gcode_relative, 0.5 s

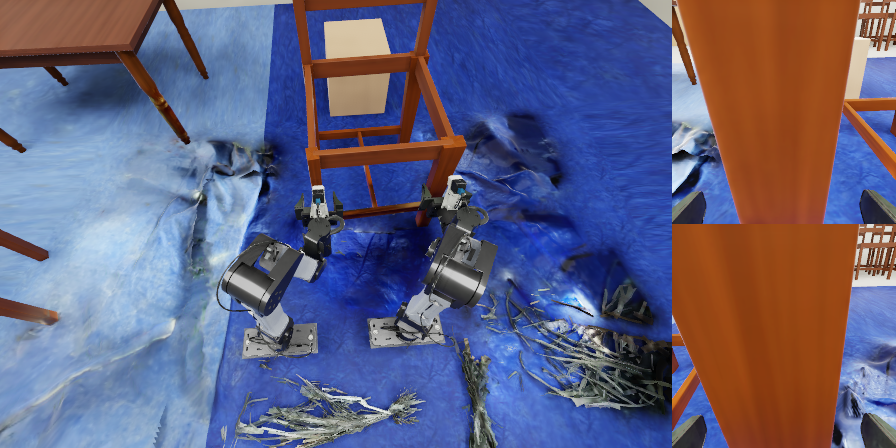R 374 -322 252, 100 -1 -2, -1 -100 -2, 91. L 381 43 237, 100 0 -4, 0 -100 -3, 91. Camera -122 10 957, 49 -2 -87, -7 -100 -2

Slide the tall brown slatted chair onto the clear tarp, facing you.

T1 G91 G1 X-44.1 Y1.9 Z38.2 A-1.1 B0.3 C0.4 S91.9
T2 G91 G1 X-51.4 Y0.8 Z35.8 A0.0 B1.5 C1.7 S92.1
